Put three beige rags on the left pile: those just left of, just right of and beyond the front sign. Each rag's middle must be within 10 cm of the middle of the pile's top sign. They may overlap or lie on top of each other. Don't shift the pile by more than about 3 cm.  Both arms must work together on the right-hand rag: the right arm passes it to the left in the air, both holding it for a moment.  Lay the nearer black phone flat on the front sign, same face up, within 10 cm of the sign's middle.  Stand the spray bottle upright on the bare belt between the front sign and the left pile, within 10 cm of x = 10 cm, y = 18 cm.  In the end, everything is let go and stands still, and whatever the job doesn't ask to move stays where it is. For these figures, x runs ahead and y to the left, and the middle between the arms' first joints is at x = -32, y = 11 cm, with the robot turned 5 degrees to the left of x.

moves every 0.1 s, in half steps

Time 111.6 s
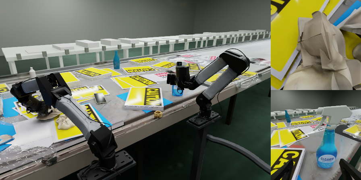C521 R573586548499509600600503500091 L375621486514575565597501477061

L485474500503498508490
L485474500503498508490
L486454496506498507490
L486436491507498508490
L489420486508500506490
L492410483510502507490
L495410473513506506490
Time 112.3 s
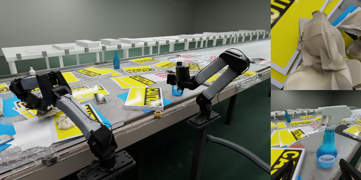C521 R573586548499509600600503500091 L376615484515575564597501476061

L502416466514510502490
L508424459515514500490
L512434459515518500490
L514444465513518500490
L515450472513518500490
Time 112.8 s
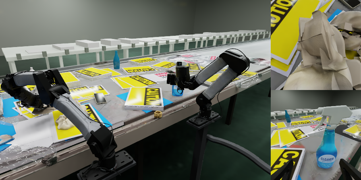C521 R573586548499509600600503500091 L377607476521573565595500469061

L515456478513516501490
L514470480512514499490
L511480481510510498490
L506478483510508498490
L503478484510508498490
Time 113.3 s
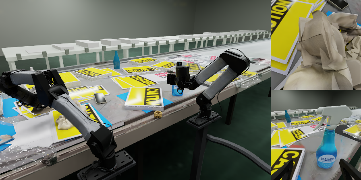C521 R573586548499509600600503500091 L380603472527571565592501461061

L503478484510508498490
L501486487510506498490
L502502490507504494490
L500508496505502494490
L498508499504500495490
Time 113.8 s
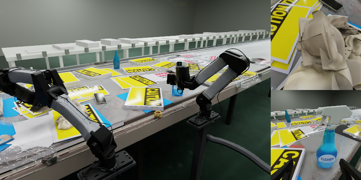C521 R573586548499509600600503500091 L381599470529570565590503457061

L496508500504498495490
L493508501504498495490
L493508501504498495490
L493508501504498495490
L493508501506498496490
L492508503506498496490
